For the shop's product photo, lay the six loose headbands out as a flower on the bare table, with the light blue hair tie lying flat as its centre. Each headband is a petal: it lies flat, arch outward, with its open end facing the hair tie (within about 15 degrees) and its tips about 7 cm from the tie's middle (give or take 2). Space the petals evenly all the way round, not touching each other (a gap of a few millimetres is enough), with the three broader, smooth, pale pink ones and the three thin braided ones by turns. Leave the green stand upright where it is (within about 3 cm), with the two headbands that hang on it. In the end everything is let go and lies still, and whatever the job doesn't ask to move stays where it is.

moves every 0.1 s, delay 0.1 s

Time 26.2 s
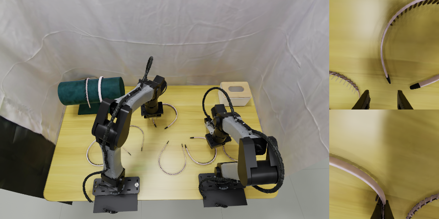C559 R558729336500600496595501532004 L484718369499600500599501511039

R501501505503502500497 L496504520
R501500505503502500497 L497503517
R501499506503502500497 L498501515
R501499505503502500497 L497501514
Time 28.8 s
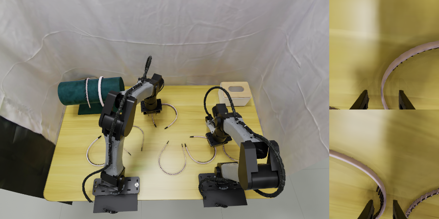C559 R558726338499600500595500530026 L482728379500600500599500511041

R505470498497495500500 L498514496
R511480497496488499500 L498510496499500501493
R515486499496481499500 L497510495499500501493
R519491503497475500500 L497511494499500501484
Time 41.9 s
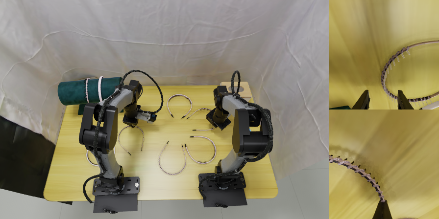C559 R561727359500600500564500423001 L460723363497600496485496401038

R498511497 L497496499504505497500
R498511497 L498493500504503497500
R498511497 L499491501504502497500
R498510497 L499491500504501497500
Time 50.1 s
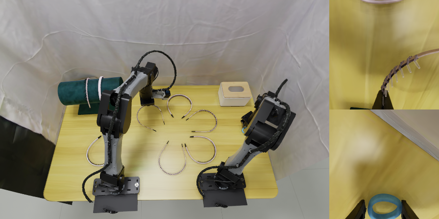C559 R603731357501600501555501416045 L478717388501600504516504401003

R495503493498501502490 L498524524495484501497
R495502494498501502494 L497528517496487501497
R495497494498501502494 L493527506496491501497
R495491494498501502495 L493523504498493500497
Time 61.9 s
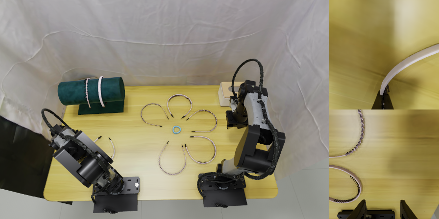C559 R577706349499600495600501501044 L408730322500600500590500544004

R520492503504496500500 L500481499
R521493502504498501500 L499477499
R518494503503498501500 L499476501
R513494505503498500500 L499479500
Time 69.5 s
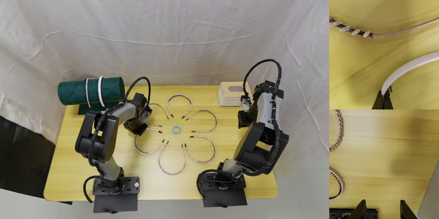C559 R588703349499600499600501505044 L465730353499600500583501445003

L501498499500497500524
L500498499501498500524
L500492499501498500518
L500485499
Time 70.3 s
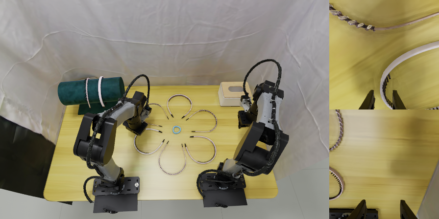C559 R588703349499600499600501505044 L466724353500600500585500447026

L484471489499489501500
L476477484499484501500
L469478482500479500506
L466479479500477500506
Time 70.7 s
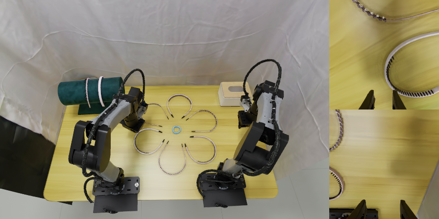C559 R588703349499600499600501505044 L462716351500600501589501455027

L465479476498477501506
L466479476498477501500
L476484481498484501500
L476483480498484501500
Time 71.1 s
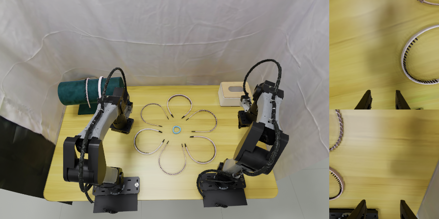C559 R588703349499600499600501505044 L451710346500600502597501476033

L474481479498482500500
L475482481498483500506
L482484485499487500506
L490488490500492501500
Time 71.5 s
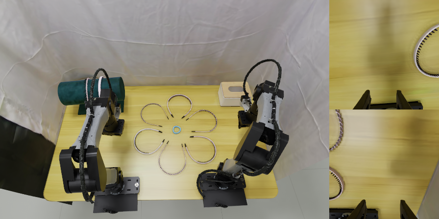C559 R588703349499600499600501505044 L443707341500600500600500493037

L491488494501493501500
L491488496501493501500
L490489496501493501500
L490490497502493501500
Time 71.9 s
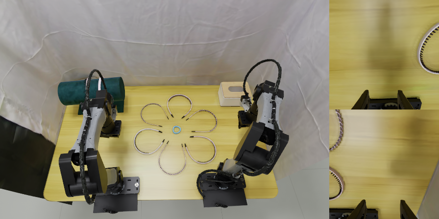C559 R588703349499600499600501505044 L441706338500600498600500499038

L492490499502495501500
L495491500503496501500
L497491501502498501500
L497492501502498501500
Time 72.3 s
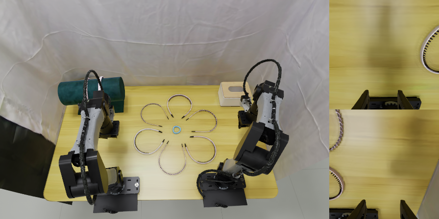C559 R588703349499600499600501505044 L440705338500600498600500502038

L497492501502498501500
L497492501502498501500
L497492501502498501500
L498494501
L498497500
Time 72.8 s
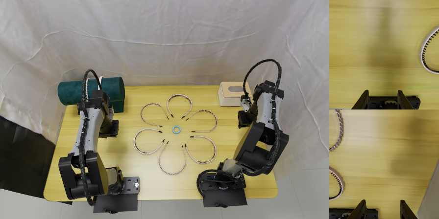C559 R588703349499600499600501505044 L439703338500600500600500503038

hold
hold
hold
hold
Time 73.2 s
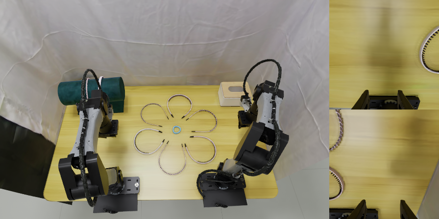C559 R588703349499600499600501505044 L439703338500600500600500504038

hold
hold
hold
hold
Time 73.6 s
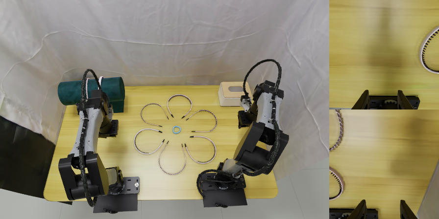C559 R588703349499600499600501505044 L439703338500600500600500504038

hold
hold
hold
hold
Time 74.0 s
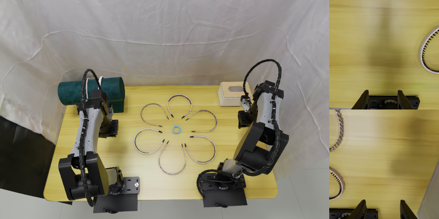C559 R588703349499600499600501505044 L439703338500600500600500504038

hold
hold
hold
hold
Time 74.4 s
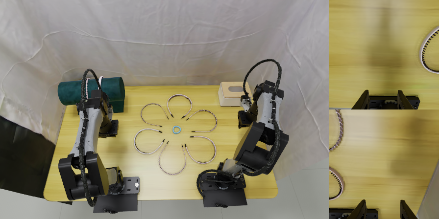C559 R588703349499600499600501505044 L439703338500600500600500504038

done
